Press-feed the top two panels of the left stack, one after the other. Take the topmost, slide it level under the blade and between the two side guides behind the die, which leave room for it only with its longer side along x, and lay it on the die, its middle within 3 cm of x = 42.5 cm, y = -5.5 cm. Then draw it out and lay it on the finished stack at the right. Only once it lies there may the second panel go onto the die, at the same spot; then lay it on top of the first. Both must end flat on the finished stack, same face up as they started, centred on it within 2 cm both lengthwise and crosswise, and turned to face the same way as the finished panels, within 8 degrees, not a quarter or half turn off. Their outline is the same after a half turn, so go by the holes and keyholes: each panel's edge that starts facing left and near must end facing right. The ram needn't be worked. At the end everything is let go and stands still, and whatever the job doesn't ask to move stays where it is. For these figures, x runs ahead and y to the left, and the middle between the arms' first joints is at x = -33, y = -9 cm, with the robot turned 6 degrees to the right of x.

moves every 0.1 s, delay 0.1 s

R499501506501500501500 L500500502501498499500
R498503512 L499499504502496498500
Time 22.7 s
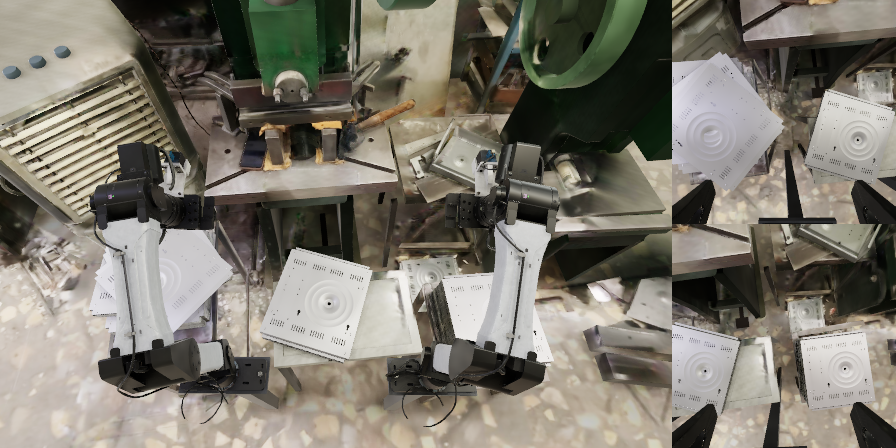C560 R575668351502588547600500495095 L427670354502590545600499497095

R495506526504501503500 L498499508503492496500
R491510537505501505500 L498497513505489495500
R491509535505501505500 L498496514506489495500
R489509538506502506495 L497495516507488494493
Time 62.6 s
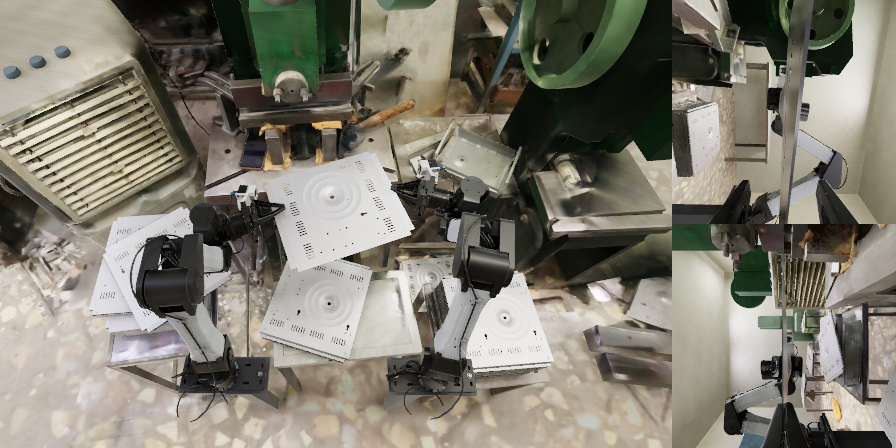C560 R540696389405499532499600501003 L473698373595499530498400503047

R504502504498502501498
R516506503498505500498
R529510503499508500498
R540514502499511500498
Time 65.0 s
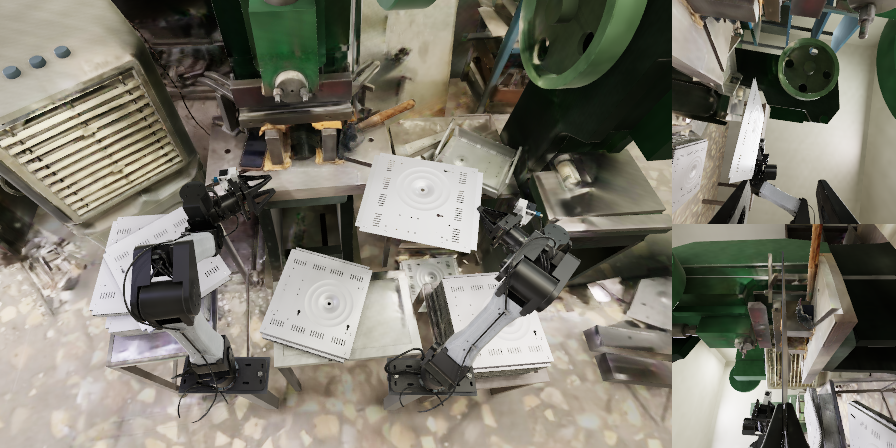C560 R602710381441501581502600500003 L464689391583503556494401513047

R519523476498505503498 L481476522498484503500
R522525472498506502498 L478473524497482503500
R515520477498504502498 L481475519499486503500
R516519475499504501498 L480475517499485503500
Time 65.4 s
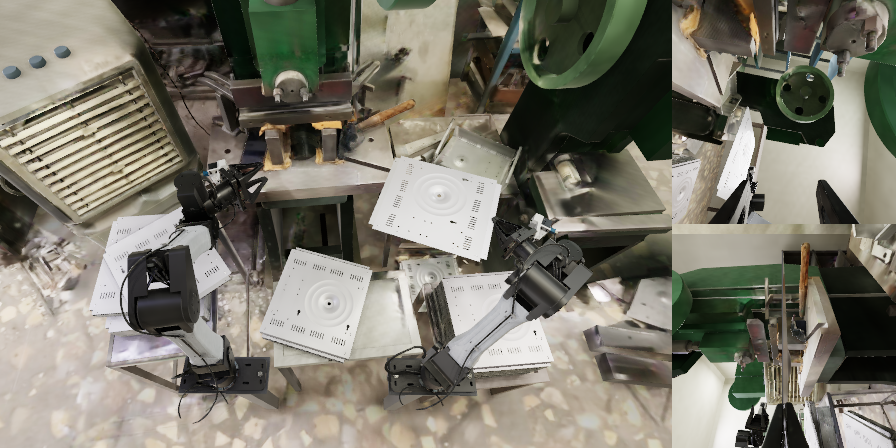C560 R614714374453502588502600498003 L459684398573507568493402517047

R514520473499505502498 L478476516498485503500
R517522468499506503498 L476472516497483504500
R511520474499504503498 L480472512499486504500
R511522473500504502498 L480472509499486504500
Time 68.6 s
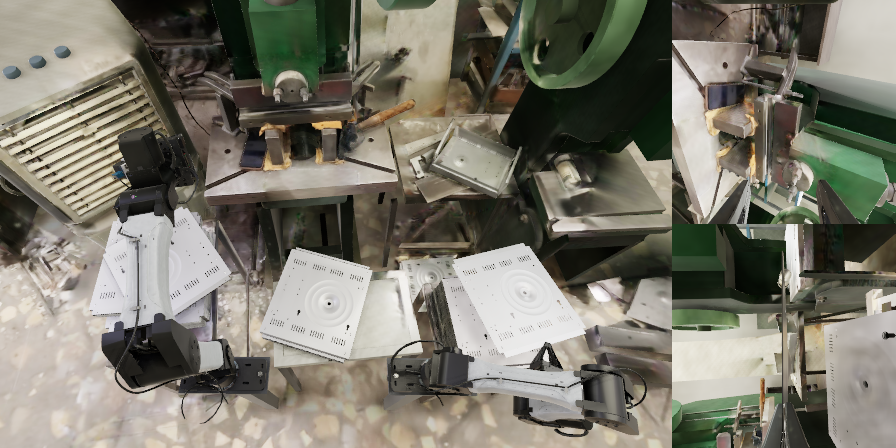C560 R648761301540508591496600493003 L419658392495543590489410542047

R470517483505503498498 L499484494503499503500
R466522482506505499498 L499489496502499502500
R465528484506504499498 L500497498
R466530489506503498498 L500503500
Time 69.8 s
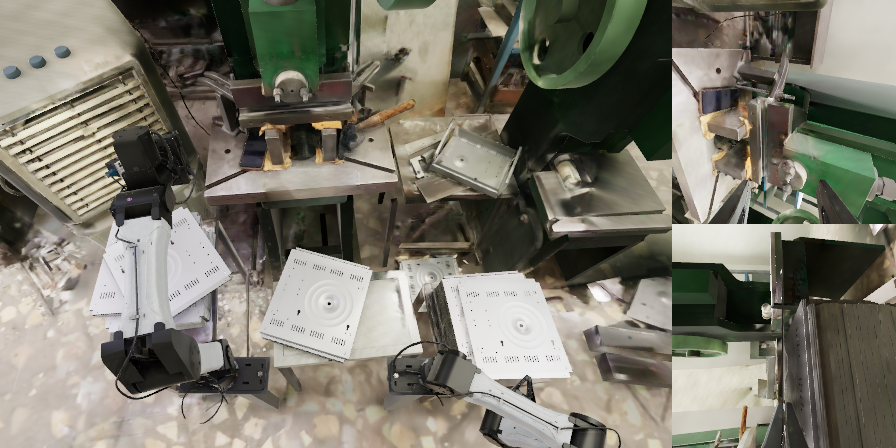C560 R641785285558507581498600492002 L419653390493540592491408539047

R474514517506495501498 L500502501
R476513516506495501498 L501502501
R477514515505496501498 L501502501
R478514515505496501498 L500502501
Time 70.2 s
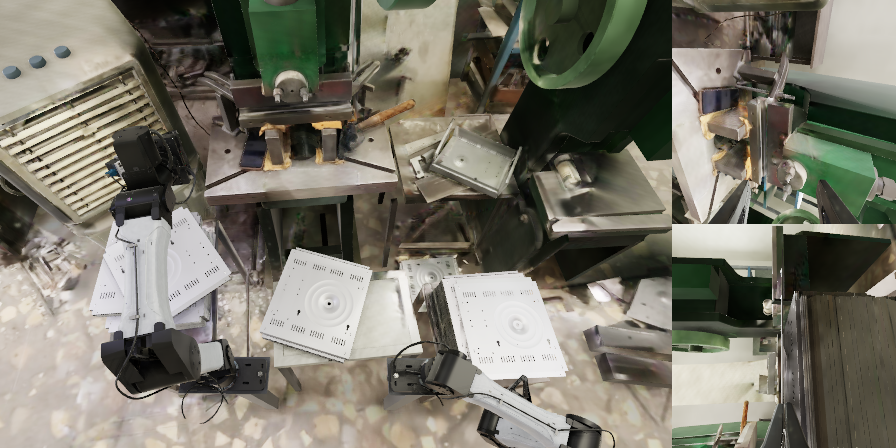C560 R640788286556505582499600494002 L419653390493540592491408539047

R478513515504497502498 L500502501
R478513515504497503498 L500502501
R479511514504498503498 L500502501
R480510514503498503498 L500502501
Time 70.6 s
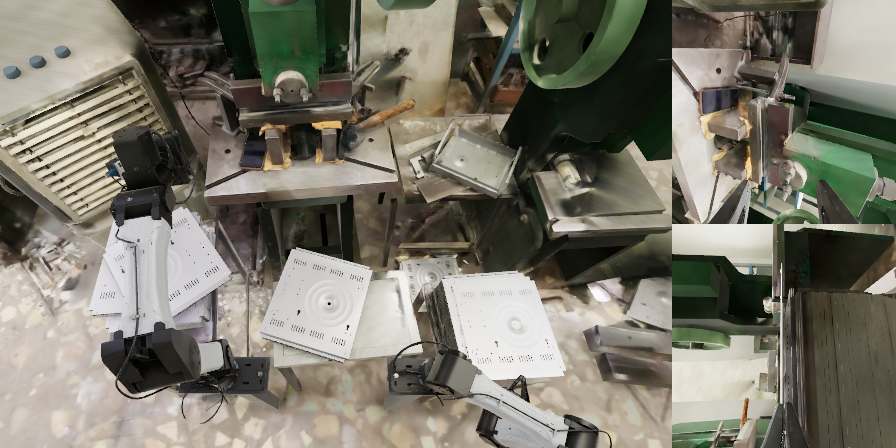C560 R639789286555504583500600495003 L419653391493540591491408539047

R480510514503498503498
R480509514503498502498
R480509514503498502498
R480509513503498503498
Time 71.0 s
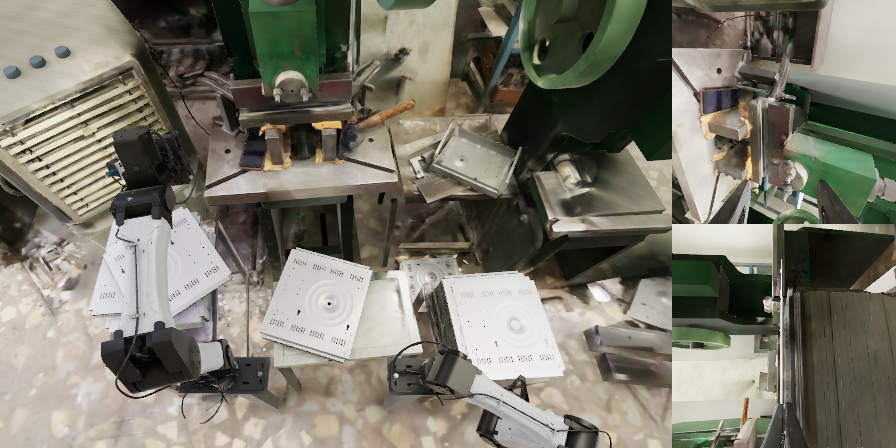C560 R638790286555504583500600495003 L419653391493540591491408539047

R483507512503498503498
R488503508503499502498
R493501505
R496501503502500502498
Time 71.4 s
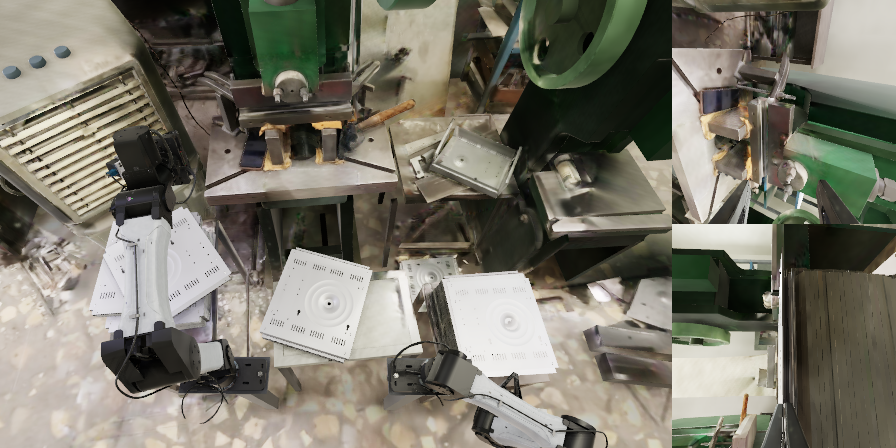C560 R635791289554503584501600496003 L419653391493540591491409539047

R497501502502500503498
R498501501502500503498
hold
hold
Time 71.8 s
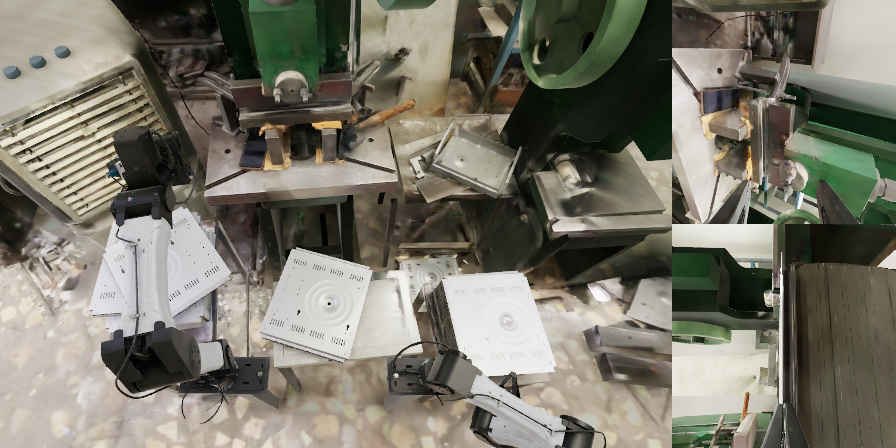C560 R634791289554503584501600497003 L419654391493540591491409540047

hold
R499501502
R498501504501499502498
R496501507
R495501509501498502498
R496501507
R498500504
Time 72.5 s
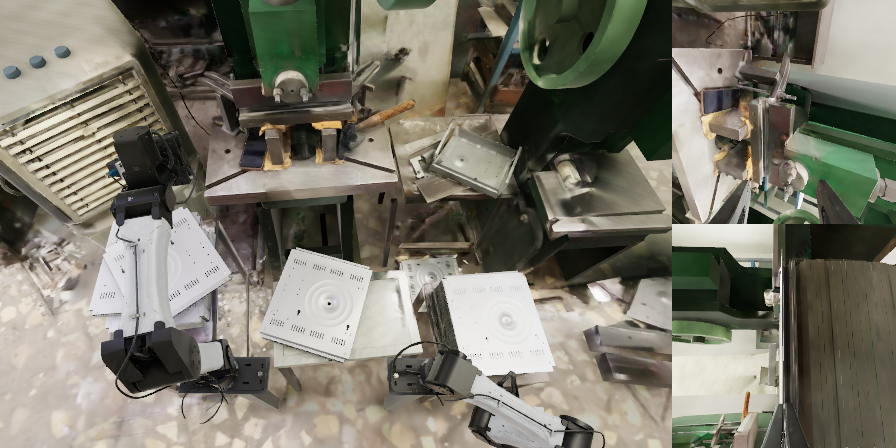C560 R633791290553502584500600497003 L419654391493540591491409540047

R501500499500501501540
R501500496500502501540
R502498494499502499540
R505495493498501496516
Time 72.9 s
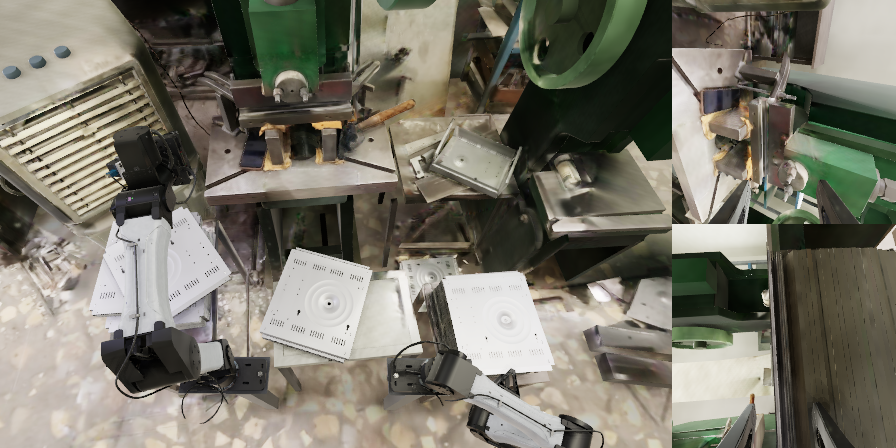C560 R632793290554504584494600499044 L419654391493540591491409540047

R505493491498501495508
R506492489498502494500
R508491480497505493500
R510490471496507492500
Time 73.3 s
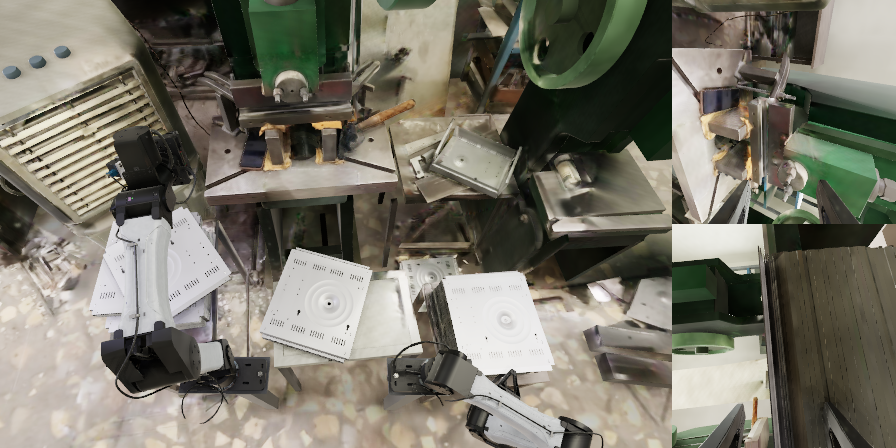C560 R632793289557505582490599501056 L419653391493540591491409539047

R511486465495509491500
R511482462495510491500
R514461468493507491500
R519443474492504490500
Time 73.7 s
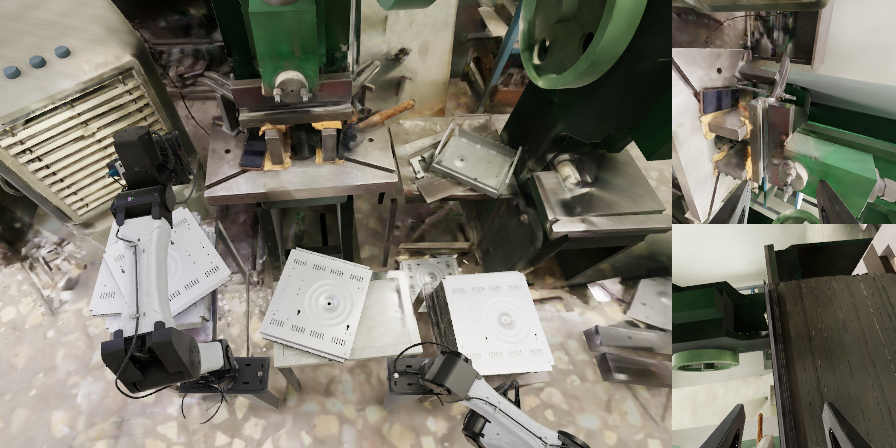C560 R631792282566505575487599504056 L419653391493540591491409539047

R519438481491501490500
R518445484491500489500
R514464489492499490500
R510478492493499491500
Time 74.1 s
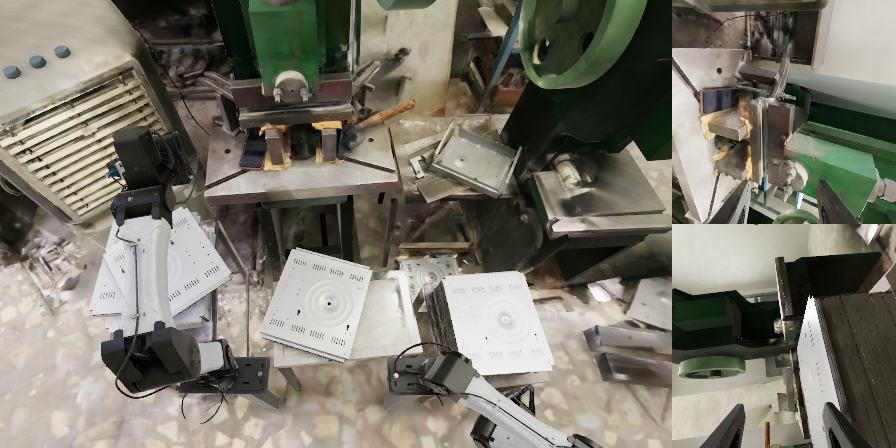C560 R634776278568506573488599503056 L419653391493540591491409539047

R510486492493499491500
R509487492493499491500
R509487492493499491500
R510487492493499490500
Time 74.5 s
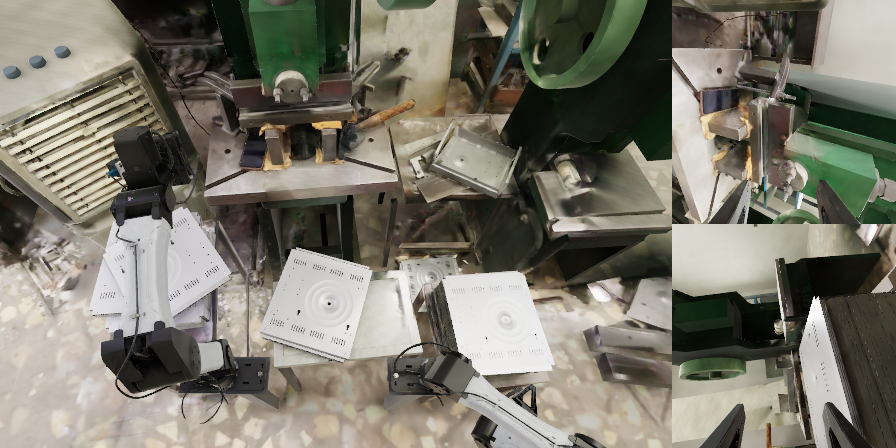C560 R634776277569507572488599502056 L419653391493540591491409539047

R509488493494499491500
R505492496495499493500
R503495498498499495500
R502496499499499497500
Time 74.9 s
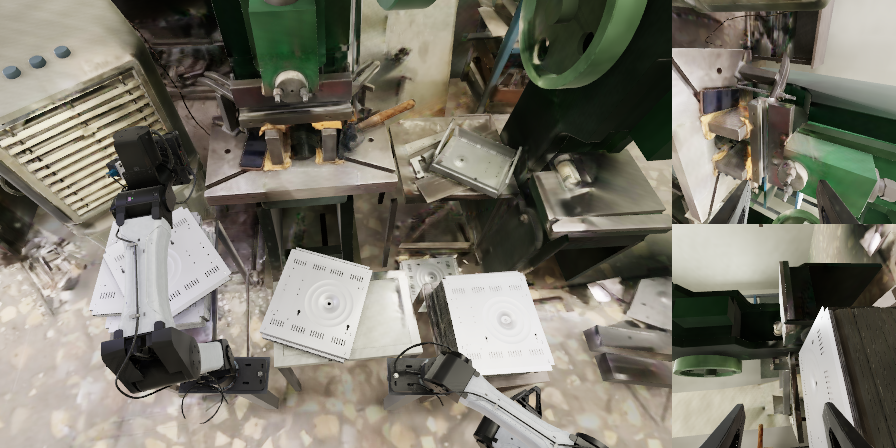C560 R636773276569506572494600497056 L419653391493540591491409539047

R501497500
hold
hold
R499501501
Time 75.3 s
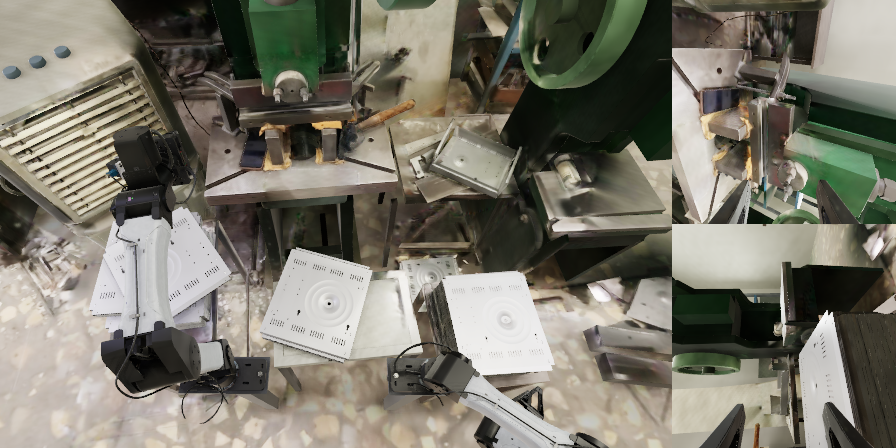C560 R637773275569506572496600496056 L419653391493540591491409539047

R499501501
R499502501
R498502501
R499502501
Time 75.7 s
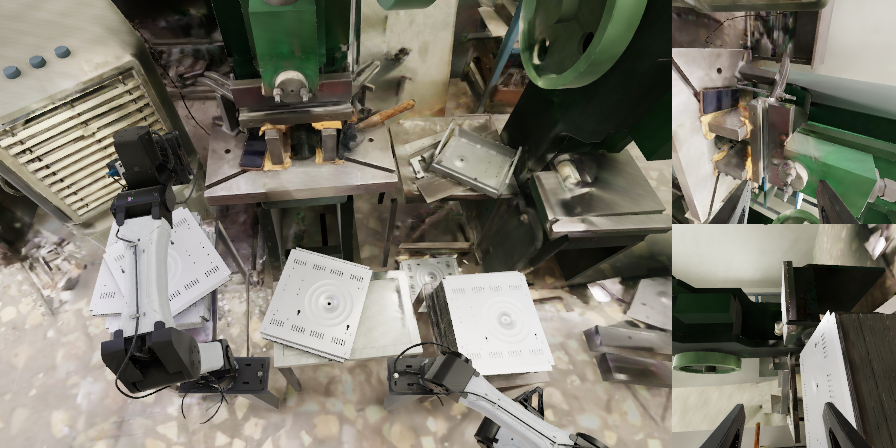C560 R637772275569505573496600496056 L419653391493540591491409539047

R499502501
hold
hold
R502499506499498500500
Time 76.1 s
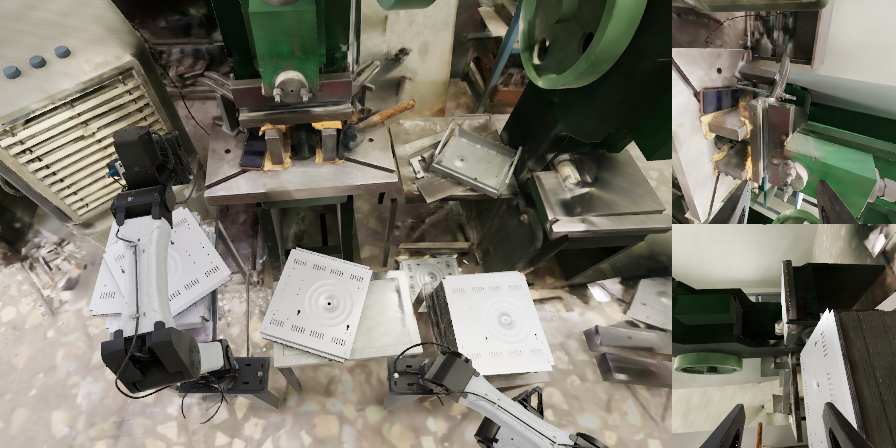C560 R637773275569505573495600497056 L419653391493540591491409539047

R505497511498496500500
R510492523496492501500
R515488531494490502500
R515489526493492501500
